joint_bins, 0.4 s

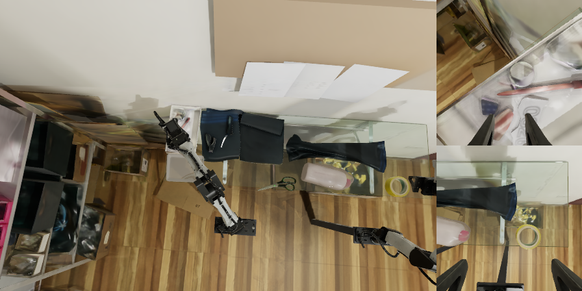R joints -13 76 98 -85 -7 -12, 268 -392 317, 47 2 -88, 2 -100 -1, 94. L joints 37 134 114 -49 -4 -15, 425 686 61, 24 27 -93, 79 -61 3, 34. Camera 124 442 1499, 19 2 -98, 7 -100 0

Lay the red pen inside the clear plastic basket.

128 128 128 128 128 128 255 130 130 128 134 144 186 92
